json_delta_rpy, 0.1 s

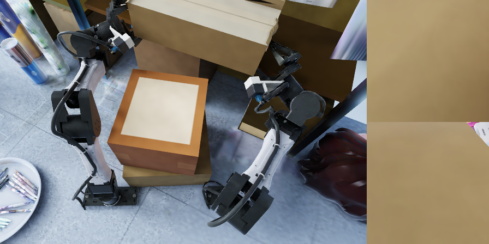R 283 -253 445, 80 55 24, -10 -28 96, 89. L 442 85 451, 23 -94 27, -4 -29 -96, 90. Camera -171 -35 890, 49 -1 -87, -1 -100 1

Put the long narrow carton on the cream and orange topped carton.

{"right": {"position": {"x": -1.9, "y": 1.1, "z": -0.9}, "rotation": {"roll": -0.1, "pitch": -0.2, "yaw": 0.1}, "grip": 0.96}, "left": {"position": {"x": -7.6, "y": 0.9, "z": -2.0}, "rotation": {"roll": 0.1, "pitch": -0.5, "yaw": 0.5}, "grip": 0.96}}
